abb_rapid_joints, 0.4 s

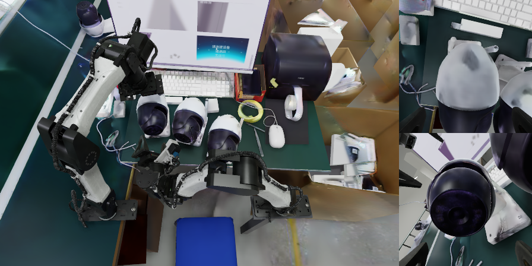R joints 84 129 69 48 76 59, 210 145 122, 99 15 -5, 6 -67 -74, 93. L joints -25 102 109 -82 -3 -33, 341 163 227, 25 -6 -97, 14 -99 9, 94. Camera -163 -4 887, 47 -2 -88, -2 -100 1
T_ROB_R: MoveAbsJ [84.1,129.1,68.9,48.5,75.6,59.1], vmax, fine, tool0;
T_ROB_R: g_MoveTo 93.4;
T_ROB_L: MoveAbsJ [-24.5,102.1,108.8,-82.4,-3.1,-32.9], vmax, fine, tool0;
T_ROB_L: g_MoveTo 93.6;

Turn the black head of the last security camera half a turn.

T_ROB_R: MoveAbsJ [83.8,128.0,71.9,47.1,79.5,59.1], vmax, fine, tool0;
T_ROB_R: g_MoveTo 93.6;
T_ROB_L: MoveAbsJ [-24.0,103.4,108.6,-81.0,-3.9,-32.1], vmax, fine, tool0;
T_ROB_L: g_MoveTo 94.0;
